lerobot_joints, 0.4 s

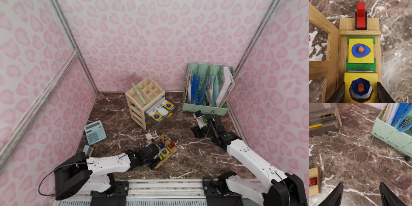R joints 20 63 40 -23 0 -6, 301 -198 153, 67 24 -71, 40 -91 7, 63. L joints -61 74 29 -10 -6 -9, 155 50 50, 35 -45 -82, -78 -63 1, 49. Camera -117 55 887, 64 1 -77, 0 -100 -1
{"right_j1.pos": 20.2, "right_j2.pos": 62.9, "right_j3.pos": 40.5, "right_j4.pos": -22.6, "right_j5.pos": 0.4, "right_j6.pos": -5.8, "right_grip.pos": 66, "left_j1.pos": -61.4, "left_j2.pos": 73.6, "left_j3.pos": 28.5, "left_j4.pos": -10.0, "left_j5.pos": -5.6, "left_j6.pos": -9.2, "left_grip.pos": 51}

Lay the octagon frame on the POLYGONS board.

{"right_j1.pos": 20.2, "right_j2.pos": 62.9, "right_j3.pos": 40.5, "right_j4.pos": -22.6, "right_j5.pos": 0.4, "right_j6.pos": -5.8, "right_grip.pos": 67, "left_j1.pos": -62.3, "left_j2.pos": 67.8, "left_j3.pos": 35.4, "left_j4.pos": -23.4, "left_j5.pos": -2.3, "left_j6.pos": -10.1, "left_grip.pos": 40}
